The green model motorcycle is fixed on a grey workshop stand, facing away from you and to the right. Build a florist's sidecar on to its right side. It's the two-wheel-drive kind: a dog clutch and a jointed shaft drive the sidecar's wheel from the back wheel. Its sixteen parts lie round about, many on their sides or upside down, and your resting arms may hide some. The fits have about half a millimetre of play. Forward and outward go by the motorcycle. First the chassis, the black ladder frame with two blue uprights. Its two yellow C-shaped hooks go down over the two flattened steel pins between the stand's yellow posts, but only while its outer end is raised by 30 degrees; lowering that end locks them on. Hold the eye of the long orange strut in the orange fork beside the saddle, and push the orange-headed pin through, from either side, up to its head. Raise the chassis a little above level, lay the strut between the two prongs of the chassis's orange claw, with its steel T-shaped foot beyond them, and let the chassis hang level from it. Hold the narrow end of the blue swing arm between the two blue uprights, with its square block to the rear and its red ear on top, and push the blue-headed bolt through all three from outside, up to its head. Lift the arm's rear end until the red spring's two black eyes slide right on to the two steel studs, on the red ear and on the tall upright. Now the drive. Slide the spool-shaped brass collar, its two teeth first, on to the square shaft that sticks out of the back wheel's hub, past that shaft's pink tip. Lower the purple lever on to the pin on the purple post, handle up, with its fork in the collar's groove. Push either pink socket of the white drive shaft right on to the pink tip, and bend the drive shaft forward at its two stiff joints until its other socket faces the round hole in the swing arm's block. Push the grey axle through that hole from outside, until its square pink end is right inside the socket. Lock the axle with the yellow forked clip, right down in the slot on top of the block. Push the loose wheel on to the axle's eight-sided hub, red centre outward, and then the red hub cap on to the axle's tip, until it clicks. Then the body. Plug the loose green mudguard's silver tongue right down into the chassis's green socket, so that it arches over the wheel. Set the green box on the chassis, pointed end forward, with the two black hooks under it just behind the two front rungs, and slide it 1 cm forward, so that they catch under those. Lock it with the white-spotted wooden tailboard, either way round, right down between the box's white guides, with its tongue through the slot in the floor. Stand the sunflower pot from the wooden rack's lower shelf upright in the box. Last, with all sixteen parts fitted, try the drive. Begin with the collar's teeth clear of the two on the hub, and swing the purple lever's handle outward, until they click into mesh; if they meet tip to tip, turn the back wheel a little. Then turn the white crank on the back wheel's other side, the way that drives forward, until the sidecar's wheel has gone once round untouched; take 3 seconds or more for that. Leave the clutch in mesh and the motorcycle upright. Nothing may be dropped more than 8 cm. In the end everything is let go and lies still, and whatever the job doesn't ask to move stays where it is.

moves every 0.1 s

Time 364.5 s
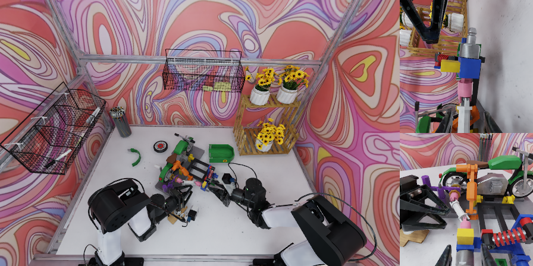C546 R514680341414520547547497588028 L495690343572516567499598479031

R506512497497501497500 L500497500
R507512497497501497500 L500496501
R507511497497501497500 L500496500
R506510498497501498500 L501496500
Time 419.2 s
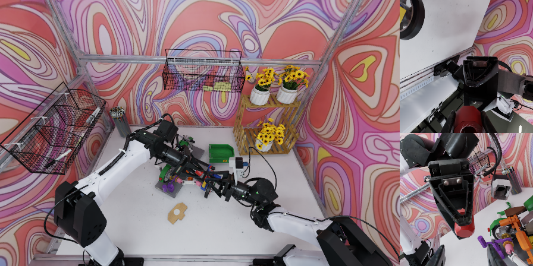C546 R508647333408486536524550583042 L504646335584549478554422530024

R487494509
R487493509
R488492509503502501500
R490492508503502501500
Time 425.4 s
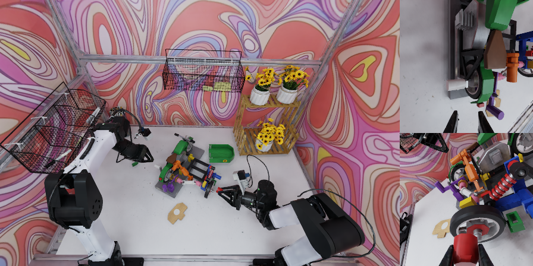C546 R524685336408518536540553575023 L448669365553583514579456457020

R506516493 L467528515509510514500
R505517494 L465528516509511515500
R505514494 L468525515508510514500
R504514495500499499490 L466526516507511515500
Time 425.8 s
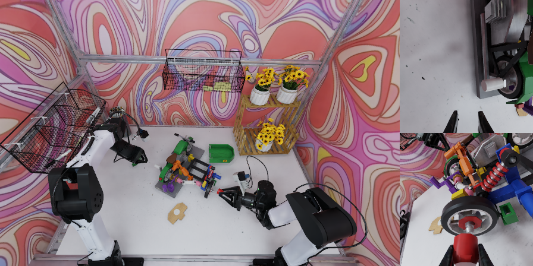C546 R525688337409519536540554574023 L439677370544588515579470447020

R503514496 L465525518508512516500
R502514496 L468521518507511514500
R497513497499499499490 L466521519507512515500
R492508498 L465522520507513516500
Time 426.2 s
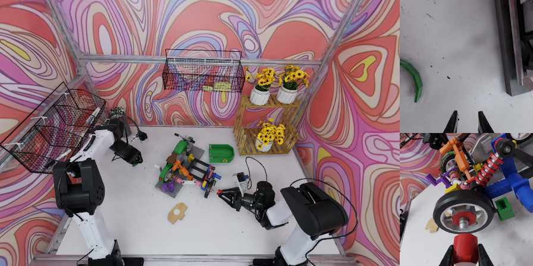C546 R525691337409520536541555573023 L431684375534593516576483437020

R493506499500499500490 L472517515505510512500
R495504499 L473517514504510512500
R499503499 L474515513503509511500
R500503498 L478512512503508509500
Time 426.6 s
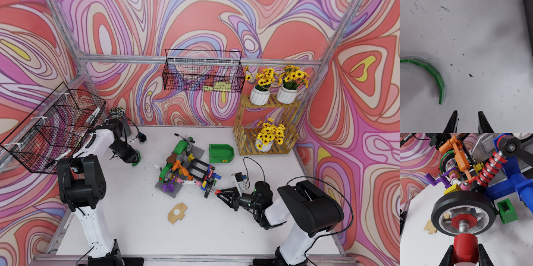C546 R523692338409520536541554574023 L424689379526595517570493429020

R500503497 L479513510502507508500
R500504497 L481512508502506507500
R500503497 L483511508502505507500
R500503497 L484509507502504506500
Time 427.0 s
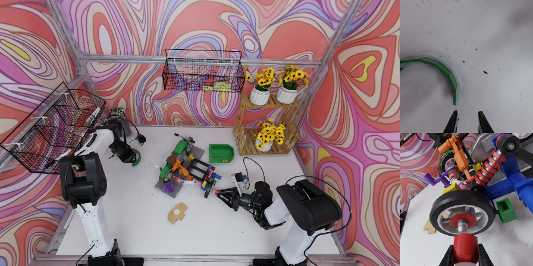C546 R523692338409520536541554574023 L420692382521596517565499424020

R500501497 L488506505501503504500
R500501497 L489506505
R500501497 L490508504500500501500
R500501497 L490510503
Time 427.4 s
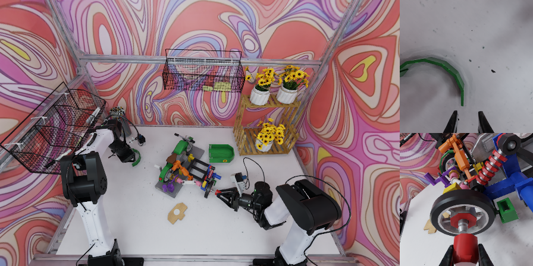C546 R523692338409520535540554574023 L418694383520597517564501423020

R500501497 L490511502499498500500
R500501498 L491510503
L493507502
L495504502
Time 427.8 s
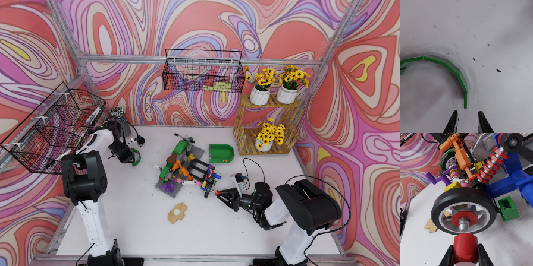C546 R523693337408520535540554574023 L417696384520597516564500423020

L496502501
L496502501
L496502501
L496502501
L496502500
L497502500
L498501500
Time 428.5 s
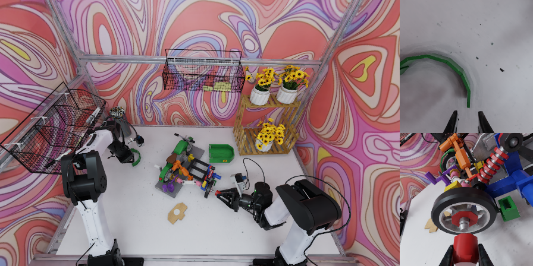C546 R523693337408520535540554574023 L416696384519597517565500424019

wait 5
R499500501
R497500502
R495499503
R495498504
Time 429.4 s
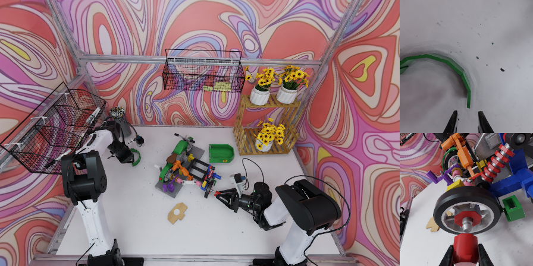C546 R522693336408520533539555574023 L416697384519597517565500424019

R497498505
R499498507
R499498507
R499498507
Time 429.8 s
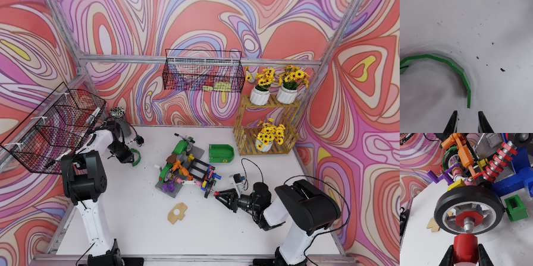C546 R522693336408520533539555574023 L416696384519597517565500424019

R499498507
R500498506
R500500503
hold
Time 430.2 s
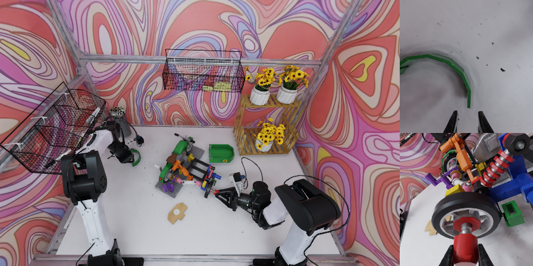C546 R522692338408520535540554574023 L416696384519597517565500424019

hold
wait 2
R500500500
R499500501
hold
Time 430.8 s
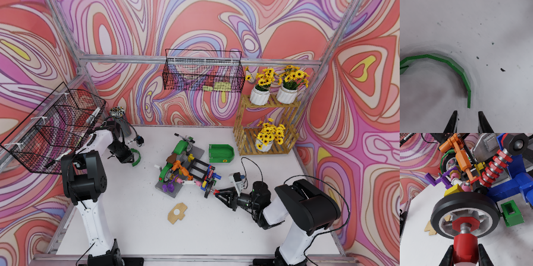C546 R522692338408520535540554574023 L416696384519597517565500424019

R498500501
R498501501
R498501501
R497500502
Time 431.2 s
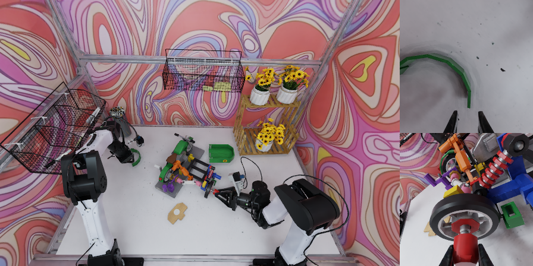C546 R521692338408520535540554574023 L416696384519597517565500424019

R497500502
R496500501
R496501501
R497501501
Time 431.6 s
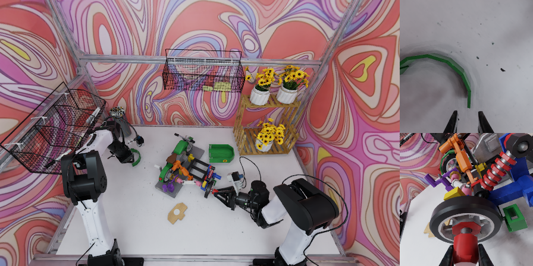C546 R520692338408520535540555574023 L416696384519597517565500424019

R498500501
hold
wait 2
R498499502
R497498503
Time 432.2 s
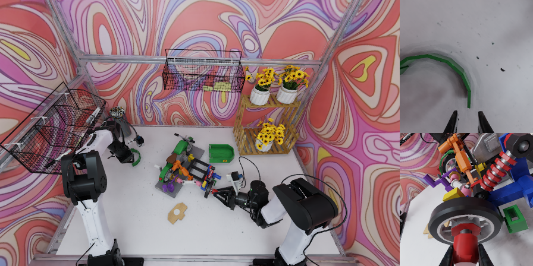C546 R519692339408520535540555574023 L416696384519597517565500424019

R496499504
R496500504
R496500504501500501490
R496499503
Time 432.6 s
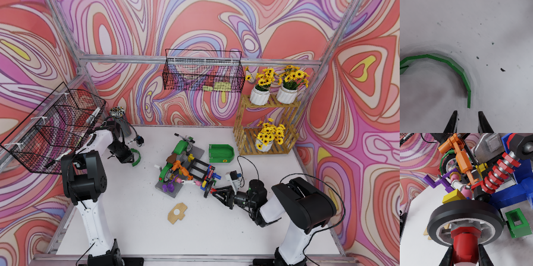C546 R518692339408520534539555574023 L416696384519597517565500424019

R497498502
R498498502
R499499502
R500499502
